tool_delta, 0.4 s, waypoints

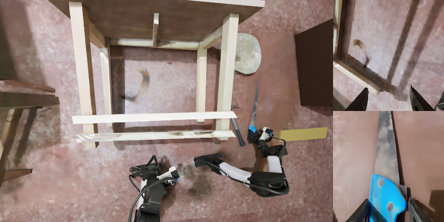R 750 917 -217, 6 77 64, 98 7 -17, 55. L 26 662 -293, 16 82 55, 30 49 -82, 57. Camera 944, 12 99 -7, 99 -12 0

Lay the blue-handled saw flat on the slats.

R612403398497505496460 L500500500500500500501
